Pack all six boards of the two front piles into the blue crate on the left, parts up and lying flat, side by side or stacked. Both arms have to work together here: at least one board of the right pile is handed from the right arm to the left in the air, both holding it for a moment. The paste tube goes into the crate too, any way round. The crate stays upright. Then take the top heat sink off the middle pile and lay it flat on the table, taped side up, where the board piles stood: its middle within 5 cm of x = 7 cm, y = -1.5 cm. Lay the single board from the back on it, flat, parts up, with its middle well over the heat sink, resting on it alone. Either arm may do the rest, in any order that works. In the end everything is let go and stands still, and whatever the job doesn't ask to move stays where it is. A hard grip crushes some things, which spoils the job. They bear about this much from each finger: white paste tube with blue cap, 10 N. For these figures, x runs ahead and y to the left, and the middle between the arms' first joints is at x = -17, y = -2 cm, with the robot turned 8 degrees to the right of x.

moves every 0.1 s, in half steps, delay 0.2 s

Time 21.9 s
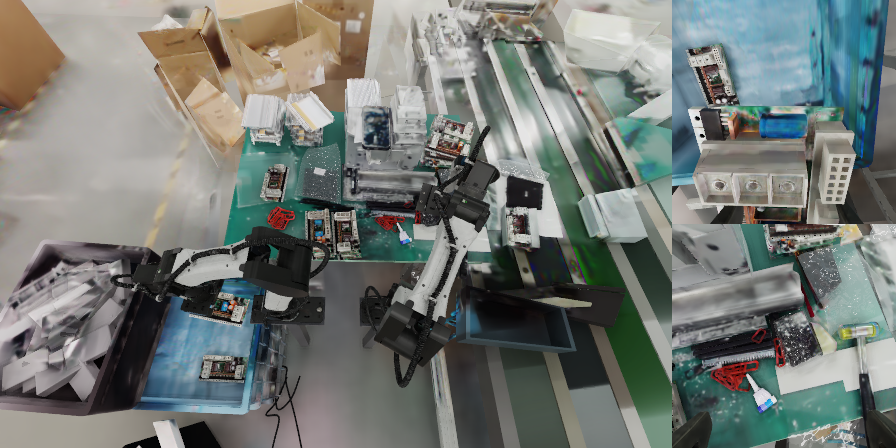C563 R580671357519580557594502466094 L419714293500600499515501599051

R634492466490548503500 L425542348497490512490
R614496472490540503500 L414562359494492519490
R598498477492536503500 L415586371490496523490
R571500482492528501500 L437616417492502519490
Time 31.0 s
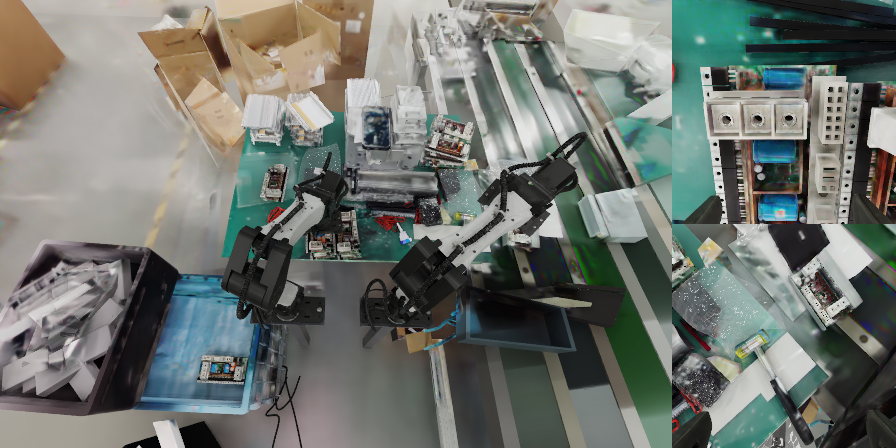C563 R613668350538583540573500431094 L492712357499598521600499507076

L498512500
L498510500
L498506500
hold
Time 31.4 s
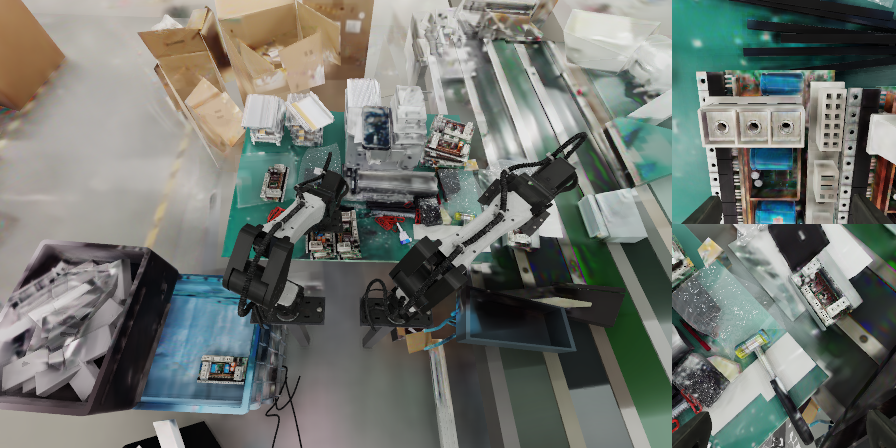C563 R613668350538583540573500431094 L493713357499598520600500507076

hold
hold
L498500500500500500460
L498500500500500500460
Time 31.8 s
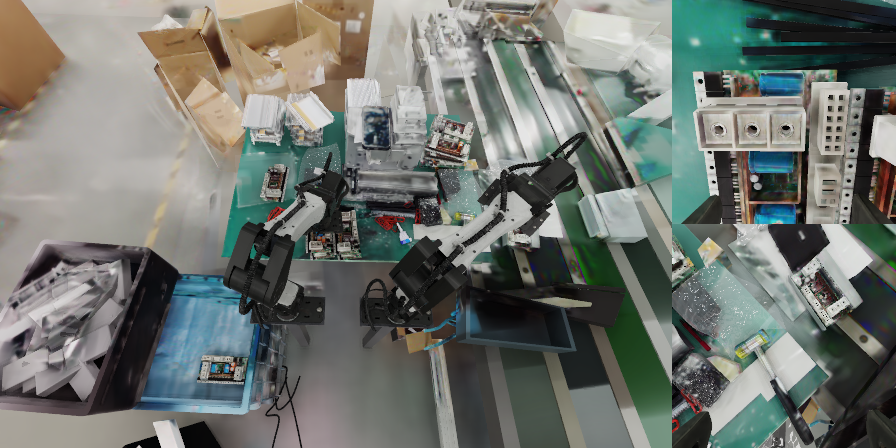C563 R613668350538583540573500431094 L493714357499598520600500507076

L500500500500500500460
L500500500500500500460
L502500500500500500460
L500500500500500500460
